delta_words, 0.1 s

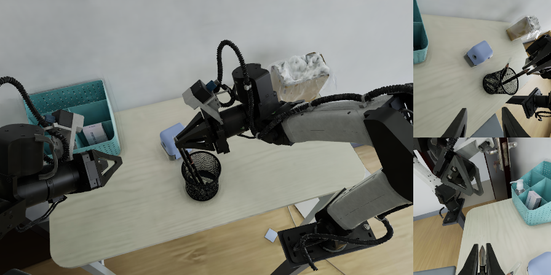R -53 556 344, -94 19 -30, -24 28 93, 9. L -190 551 290, 54 60 59, 80 -58 -15, 40. Camera 740, 0 84 54, 100 0 0

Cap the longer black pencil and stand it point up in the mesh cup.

R left 3 down 11 away 3 tipnear 1 tipright 1 close 5 L left 1 up 1 away 2 tipaway 0 open 1
